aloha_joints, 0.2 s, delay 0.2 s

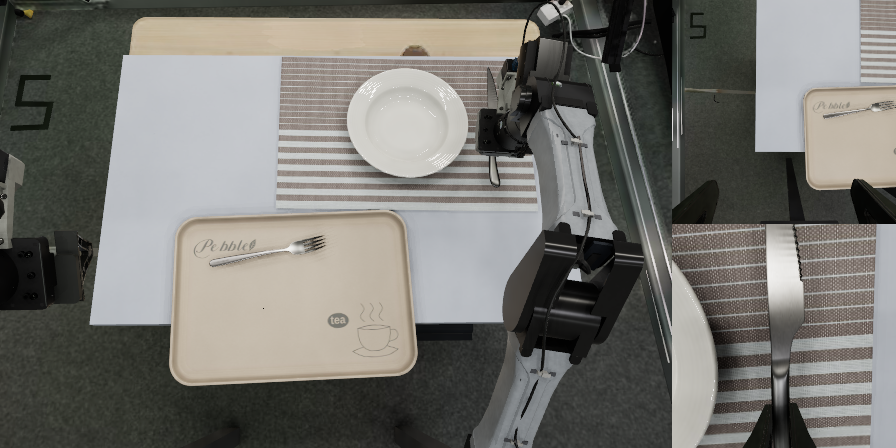R joints -9 137 119 -58 -1 -5, 520 -310 50, 26 -2 -97, -7 -100 0, 13. L joints 13 76 97 -84 7 11, 271 275 302, 46 -1 -89, 1 -100 2, 92. Camera 138 -23 832, 29 -2 -96, -1 -100 2
[0.229, 1.335, 1.698, -1.470, 0.113, 0.195, 1.00, -0.157, 2.384, 2.082, -1.006, -0.024, -0.081, 0.14]

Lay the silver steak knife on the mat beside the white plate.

[0.229, 1.335, 1.698, -1.470, 0.113, 0.195, 1.00, -0.159, 2.392, 2.017, -0.973, -0.031, -0.087, 0.00]
